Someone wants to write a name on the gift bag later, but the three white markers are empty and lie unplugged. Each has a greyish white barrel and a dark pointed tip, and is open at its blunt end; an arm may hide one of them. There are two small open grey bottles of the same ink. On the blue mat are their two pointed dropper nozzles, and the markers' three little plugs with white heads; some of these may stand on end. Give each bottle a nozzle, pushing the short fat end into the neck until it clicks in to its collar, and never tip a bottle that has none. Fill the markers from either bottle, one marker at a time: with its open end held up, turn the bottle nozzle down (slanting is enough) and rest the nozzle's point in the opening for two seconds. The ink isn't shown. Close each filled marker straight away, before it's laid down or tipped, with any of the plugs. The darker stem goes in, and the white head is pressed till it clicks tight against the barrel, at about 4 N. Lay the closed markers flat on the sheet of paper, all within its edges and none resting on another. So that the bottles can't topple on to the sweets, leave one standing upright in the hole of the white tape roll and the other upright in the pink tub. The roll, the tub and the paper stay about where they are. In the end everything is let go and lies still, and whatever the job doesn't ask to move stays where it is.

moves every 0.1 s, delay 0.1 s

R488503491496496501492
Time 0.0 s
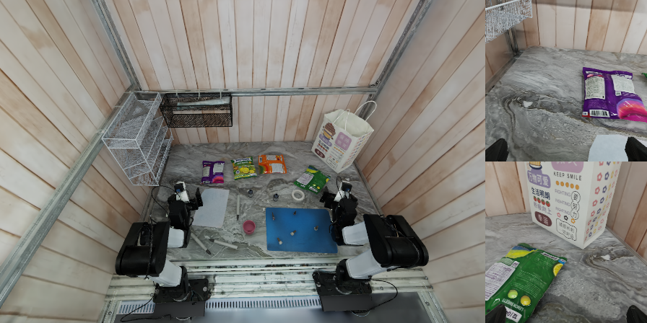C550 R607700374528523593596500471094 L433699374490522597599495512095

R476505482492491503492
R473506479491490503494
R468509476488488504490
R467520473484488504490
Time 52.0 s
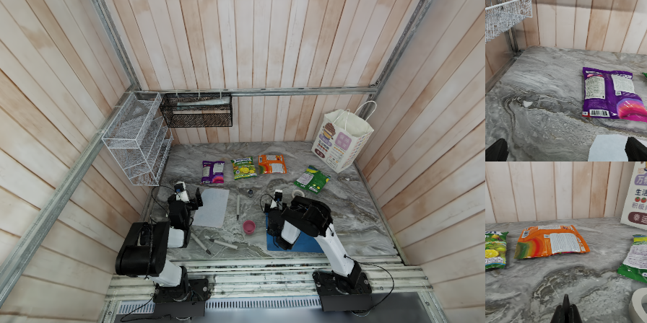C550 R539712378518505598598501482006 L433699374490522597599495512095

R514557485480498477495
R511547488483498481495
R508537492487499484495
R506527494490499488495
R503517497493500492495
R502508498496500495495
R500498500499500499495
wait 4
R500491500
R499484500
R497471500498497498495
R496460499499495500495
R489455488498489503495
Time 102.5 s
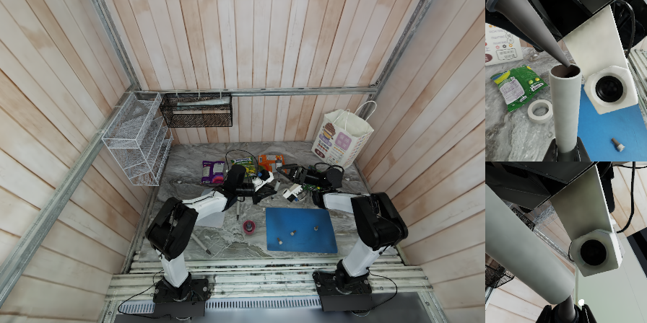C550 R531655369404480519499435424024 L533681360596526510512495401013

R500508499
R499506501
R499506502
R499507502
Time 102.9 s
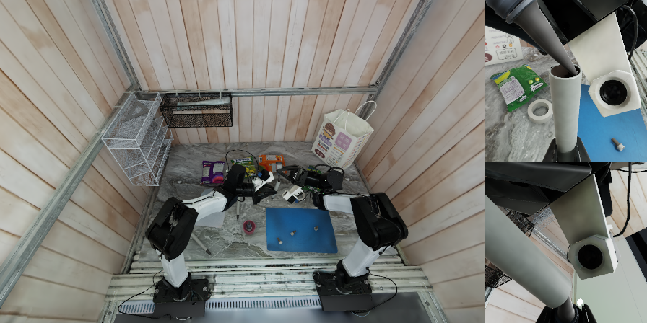C550 R531655368404479518499436423024 L533681360596526510512495401013

R499507502
R499507502
R499507502
R500507502
R500506502
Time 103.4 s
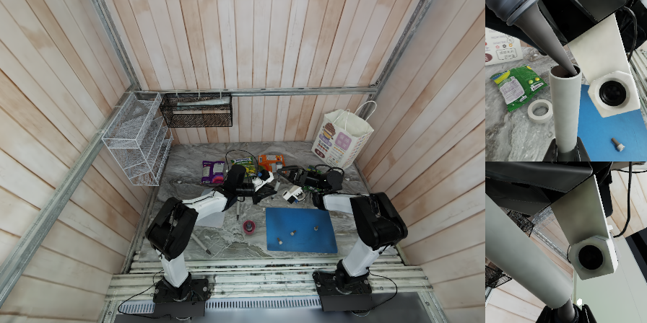C550 R531656368404479518499436423024 L533681360596526510512495401013

R500503501
hold
hold
hold
hold
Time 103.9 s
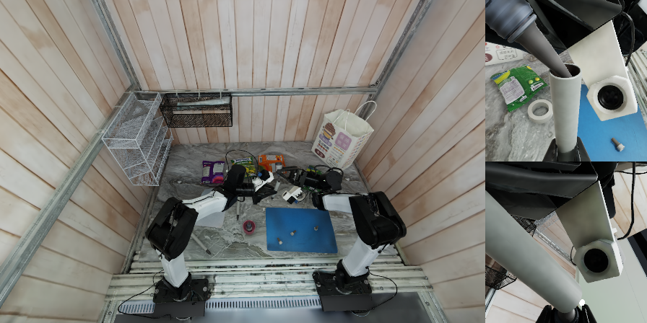C550 R531657368404480519499435424024 L533681360596526510512495401013

hold
hold
hold
hold
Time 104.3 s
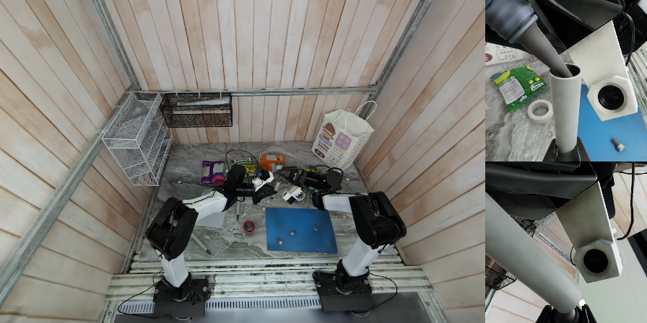C550 R531657368404480518499435424024 L533681360596526510512495401013

hold
hold
hold
hold
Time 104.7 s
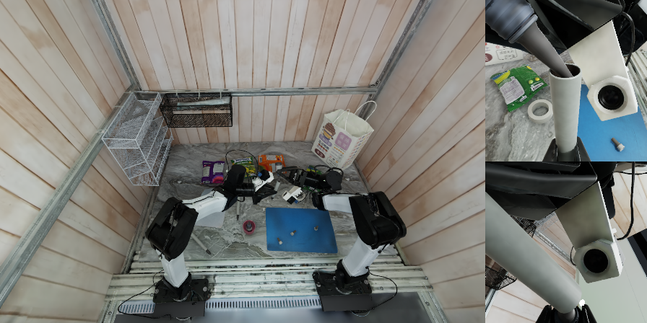C550 R531657368404480518499435424024 L533681360596526510512495401013

hold
hold
hold
hold
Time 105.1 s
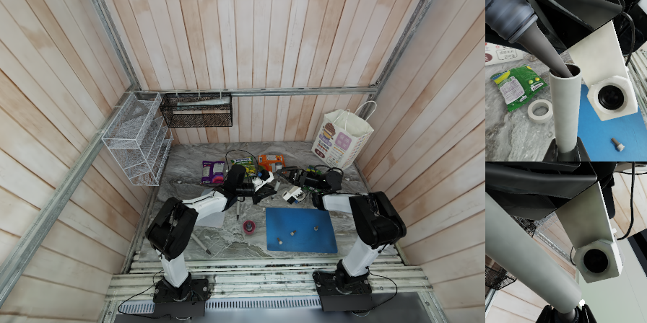C550 R531657368404480518499435424024 L533681360596526510512495401013

hold
hold
hold
hold
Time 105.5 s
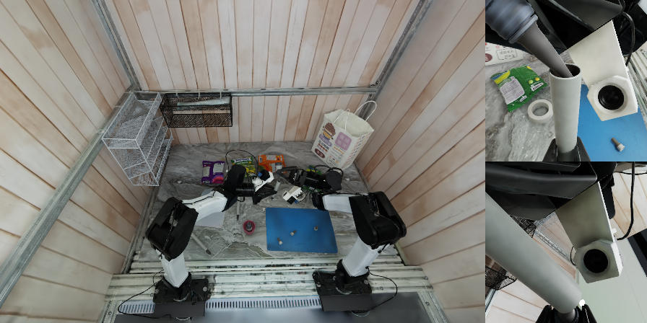C550 R531657368404480518499435424024 L533681360596526510512495401013

hold
hold
hold
R500494504 L500501500
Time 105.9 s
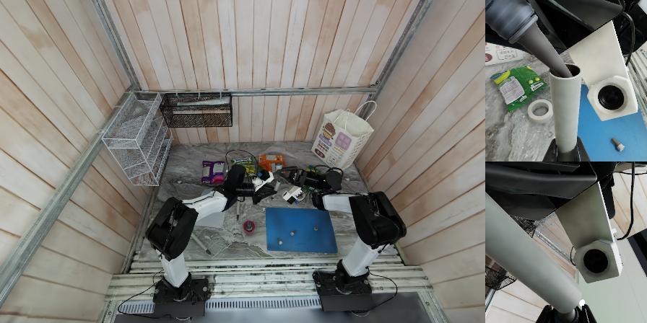C550 R531657368404480518499435424024 L533681360596526510512495401013

R500489507 L499502500
R500484509 L500503500
R501482510 L499504499
R506484510495502501490 L500504498
R510486509491502502490 L500503497
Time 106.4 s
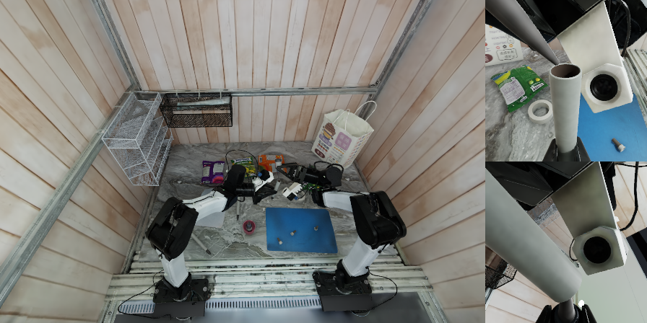C550 R531653371404480518500434425024 L533681361596526511512495401013

R516489507484503504490 L500511493500505498490
R519489505480504506490 L500519489500510496490
R519492502478505507490 L499533483500517493490
R518498501475505508490 L496544479500522491490
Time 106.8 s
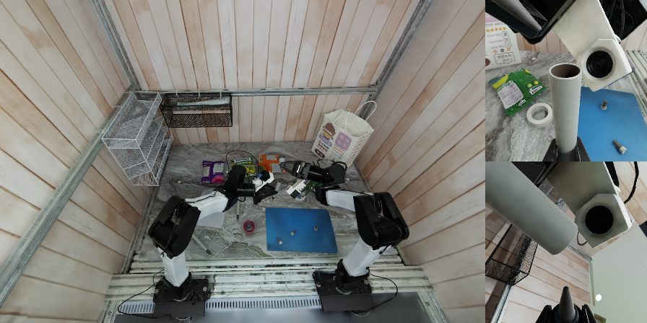C550 R536652374405481524500422437024 L534685360597522505506496400013

R512501501481505507490 L495533481501518492490
R511505502480505507490 L495529480503520490490
R511507502479506508490 L497525478505523487490
R510504501483506507490 L497519482505519489490
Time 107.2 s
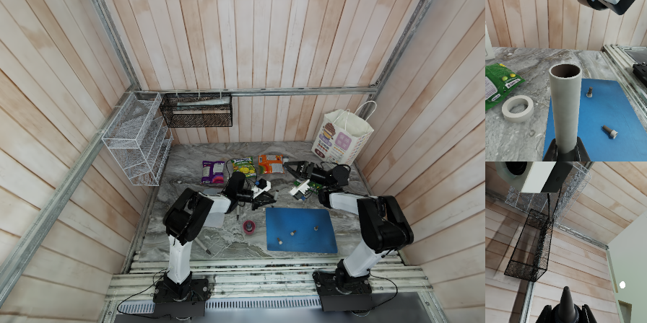C550 R539656374406482531502411455024 L534697356598515488489494401013

R511505501482506507490 L496511487503513493490
R512506501481507508490 L497493491504508495490
R514511501478508509490 L498488494505505495490
R515513501476508510490 L497492496503504497490
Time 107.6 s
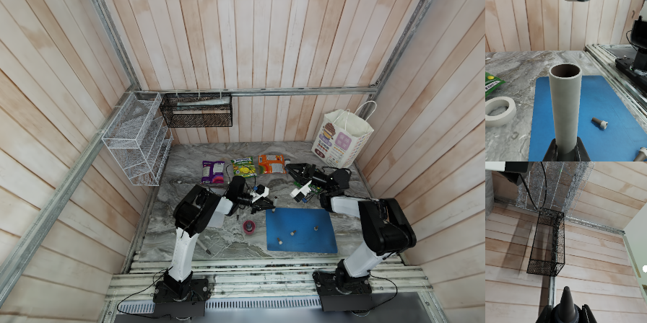C550 R541660374409484538506404473024 L534702354597511479480495402013

R515514502475509511490 L497494496502503498490
R514514502475509512490 L497496497
R514514501475509512490 L498497498
R515514502476509512490 L499497499
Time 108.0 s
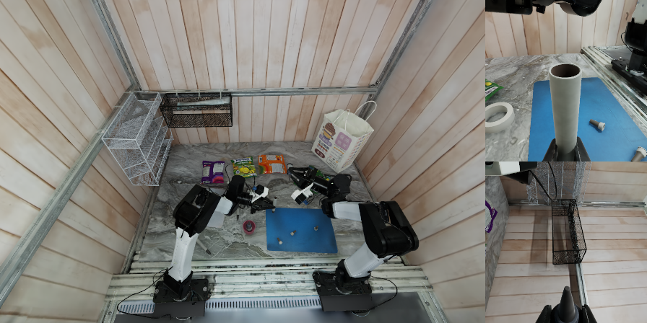C550 R545666375413488548513401499024 L533701353597509477477497403013

R515513501476509512490 L499497500
R515514501476510513490 L499498500
R515515501476510513490 L499498500
R515515501477510513490
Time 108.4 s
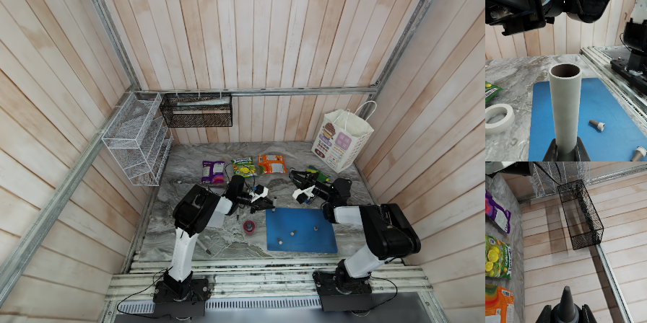C550 R548672375418492557524405522024 L533700353597509477477498403013

R516515501477510513490
R516515500477511514490
R515515500478511514490 L500502499
R515516500478511514490
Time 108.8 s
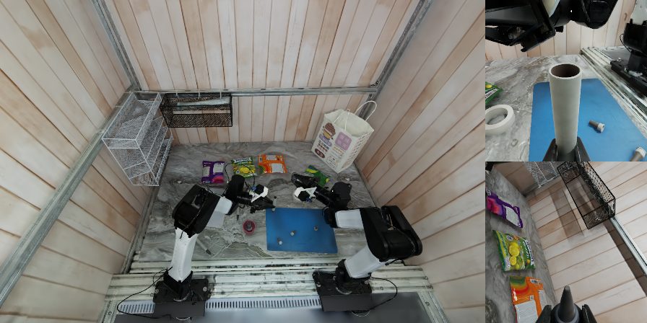C550 R552678376425499566537417541024 L533700353597509477477498403013

R515516500478511514490
R515516499479512514490
R515516499479512515490
R515517499480512515490
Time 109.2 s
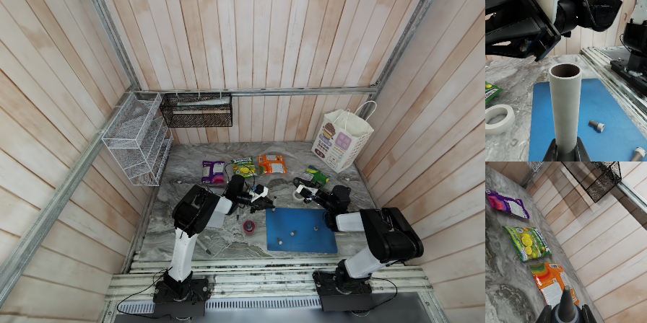C550 R556685376432506573551433554024 L533700353597509477477498403013

R515517499480513515490
R515517499481513515490
R515517499481513515490
R515517499482513515490
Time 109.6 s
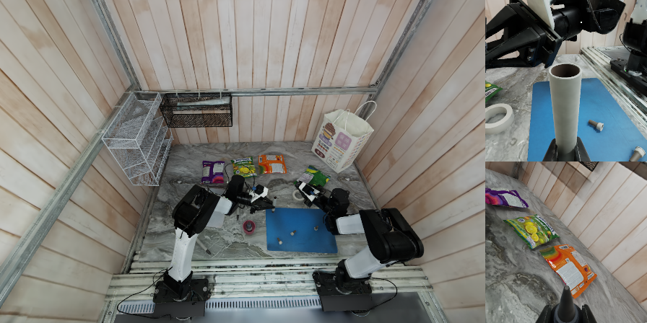C550 R559691377439513578564450559024 L533700353597509477477498403013

R515517499482514515490
R515519498482514515490
R514519498482515515490
R513519498482515515490
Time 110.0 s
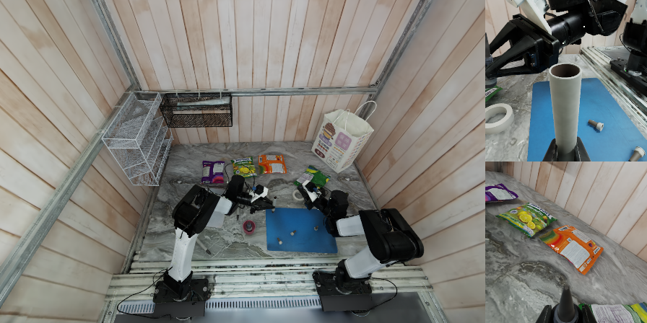C550 R564697377448522583579474556024 L533700353597509477477498403013

R512519498483516515490
R511519498483516515490
R507518498488512511490
R505517497492508508490
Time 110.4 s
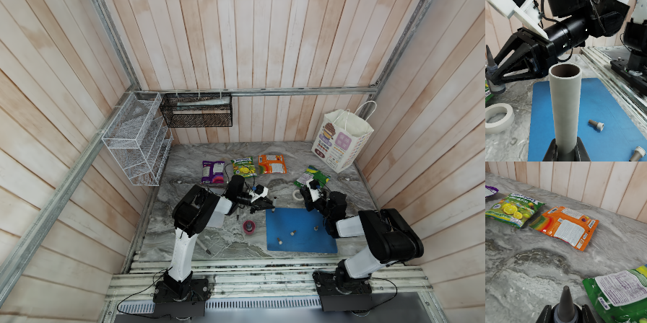C550 R568702377457529585588491547024 L533700353597509477477498403013

R503516497495505505490
R501510497499503503490
R500503499502502502490
R499499500504501502490
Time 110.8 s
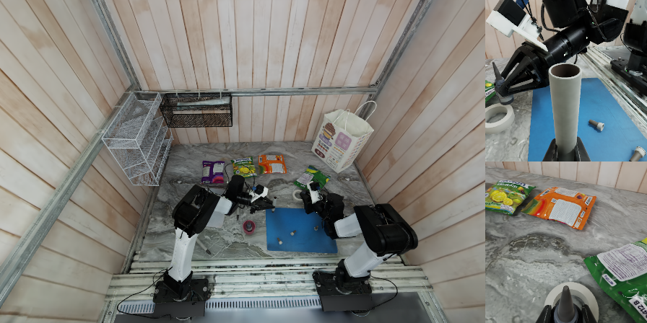C550 R569710377461536585591500542024 L533700353597509477477498403013

R498499500504501502490
R498498499504500502490
R498495499504500501490
R498492499505500501490
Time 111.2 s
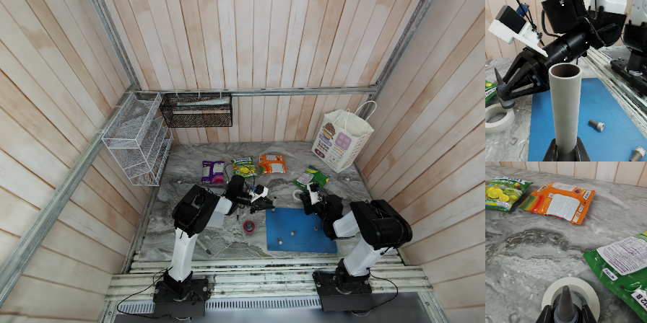C550 R569712377462537585591502541024 L533700353597509477477498403013

R498492500505499501490
R498492500505499501490
R497493499504499500490
R497493499504499500490
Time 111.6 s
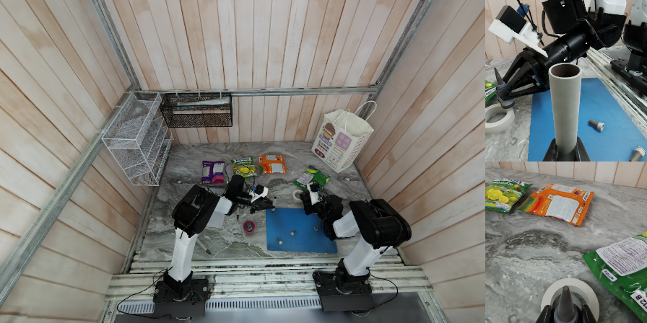C550 R570712377462536585591501540024 L533700353597509477477498403013

R498494499503499500490
R498495500
R499496500
R499497500
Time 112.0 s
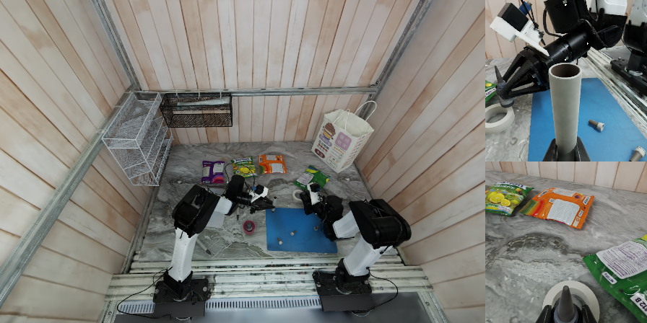C550 R569711377462534586591501541024 L533700353597509477477498403013

R499498499
R499498499
hold
hold
hold
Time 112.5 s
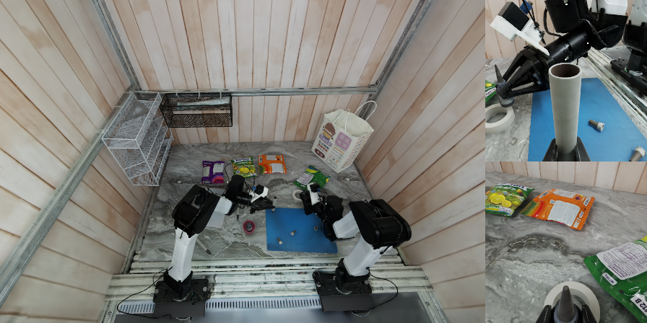C550 R569710377461533586591500541024 L533700353597509477477498403013

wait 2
R500502500
R500502500
R500502500
hold
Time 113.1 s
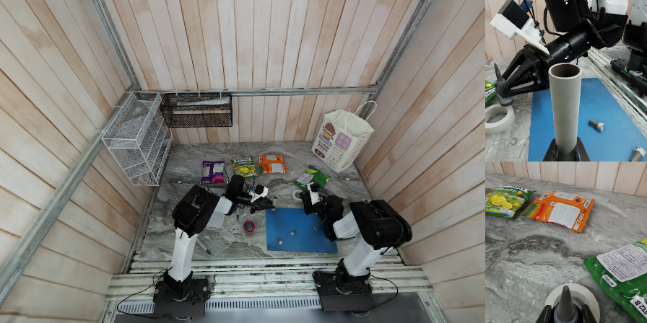C550 R569710376461533586591500541024 L533700353597509477477498403013

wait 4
R499503509
R497505518
R497507522
R497508521
